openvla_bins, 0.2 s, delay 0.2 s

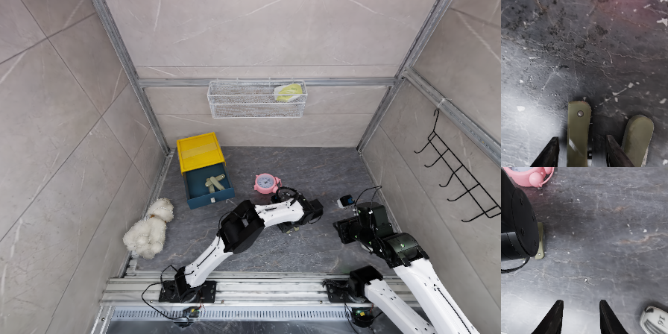R 329 210 746, -16 3 99, 97 -21 16, 33. L 140 244 912, -23 33 92, 83 -43 36, 40. Camera 875, -1 -65 -76

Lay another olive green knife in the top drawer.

128 128 128 128 128 128 91 128 128 128 128 128 128 112
